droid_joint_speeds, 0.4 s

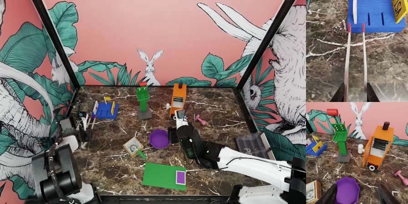R joints 56 74 47 0 38 18, 293 -46 229, 90 24 -37, 26 -97 -1, 65. L joints 25 84 37 -5 15 20, 337 405 70, 65 0 -76, -3 -100 -2, 32. Camera -129 65 887, 64 -1 -77, 0 -100 2

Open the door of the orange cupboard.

[0.00, 0.00, -0.01, 0.01, 0.00, 0.00, 0.31, -0.01, 0.01, 0.01, -0.01, -0.01, 0.00, 0.68]
